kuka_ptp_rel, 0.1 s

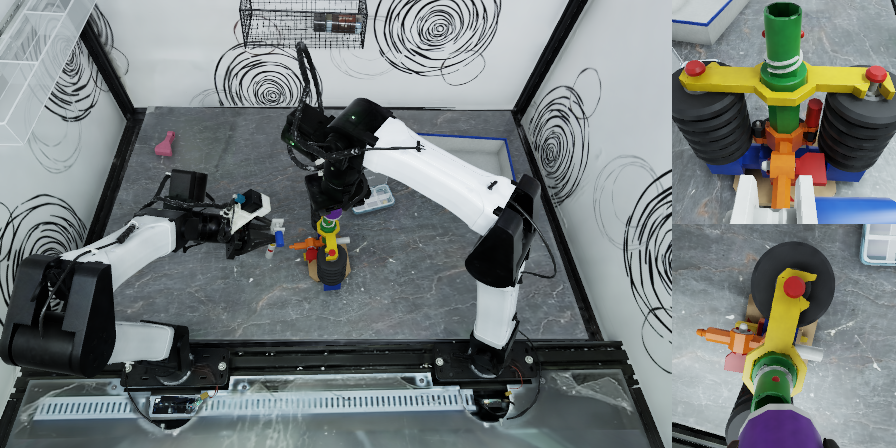R joints 54 108 112 -84 6 35, 243 -3 226, 19 8 -98, 31 -95 -2, 38. L joints -10 73 33 -17 59 53, 234 119 148, 15 -89 -42, -99 -16 -2, 25. Camera -196 20 860, 53 -4 -85, -3 -100 3

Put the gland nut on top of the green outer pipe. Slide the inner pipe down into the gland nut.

R: PTP_REL {A1 -0.07, A2 0.44, A3 0.45, A4 -0.07, A5 -0.14, A6 -0.08}
R: GRIP(25.6)
L: PTP_REL {A1 -0.13, A2 -0.79, A3 -1.00, A4 0.88, A5 1.03, A6 -0.69}
L: GRIP(14.0)
